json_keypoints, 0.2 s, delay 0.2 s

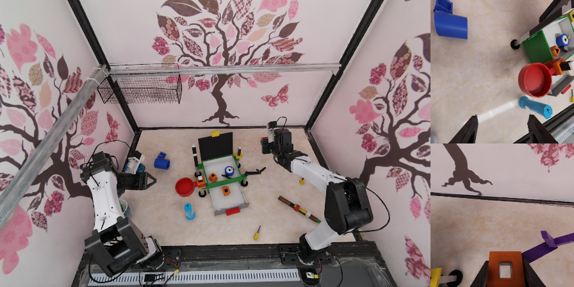R 469 -208 189, 85 10 -52, 12 -99 0, 36. L 252 335 205, 40 -46 -79, -24 -89 40, 54. Camera -125 60 888, 64 -1 -77, -3 -100 -1
{"right": {"points": [366.9, -220.5, 251.7, 465.4, -180.1, 189.5, 472.2, -236.2, 189.5]}, "left": {"points": [204.2, 390.6, 300.0, 243.4, 302.0, 220.0, 261.2, 367.9, 190.3]}}

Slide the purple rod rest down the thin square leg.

{"right": {"points": [351.0, -164.4, 288.2, 450.4, -136.4, 226.3, 453.8, -156.1, 226.1]}, "left": {"points": [204.2, 390.7, 299.8, 243.2, 302.1, 219.7, 261.1, 367.9, 190.2]}}
